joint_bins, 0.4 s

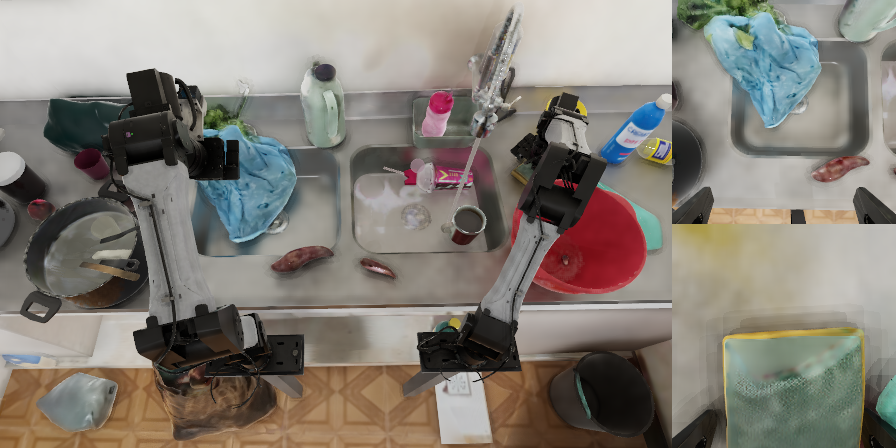R joints -26 140 115 -49 9 27, 469 -490 149, 17 -25 -95, -82 -57 0, 94. L joints 13 77 99 -83 6 11, 280 278 457, 50 1 -87, 0 -100 -1, 95. Camera -152 44 1037, 47 1 -89, -2 -100 -2

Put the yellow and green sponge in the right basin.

128 128 128 128 127 128 236 128 128 128 128 128 128 255
